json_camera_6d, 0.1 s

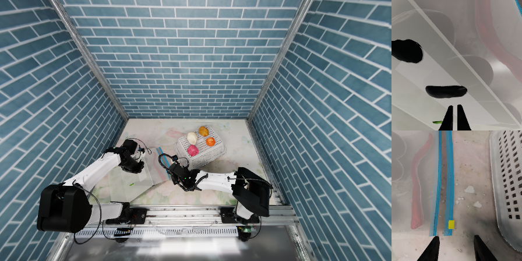R -120 257 734, -44 10 89, 84 -30 45, 40. L -350 250 740, 5 60 80, 99 10 -13, 6. Camera 801, 1 -64 -77
{"right": {"position": [-0.120, 0.257, 0.734], "rotation": [-0.313, -0.949, -0.041, 0.844, -0.298, 0.446], "gripper": 0.040}, "left": {"position": [-0.350, 0.250, 0.740], "rotation": [0.157, -0.795, 0.586, 0.986, 0.097, -0.132], "gripper": 0.006}}

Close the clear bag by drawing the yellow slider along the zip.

{"right": {"position": [-0.129, 0.263, 0.742], "rotation": [-0.296, -0.954, -0.055, 0.840, -0.287, 0.460], "gripper": 0.040}, "left": {"position": [-0.354, 0.267, 0.750], "rotation": [0.157, -0.767, 0.622, 0.987, 0.102, -0.124], "gripper": 0.006}}
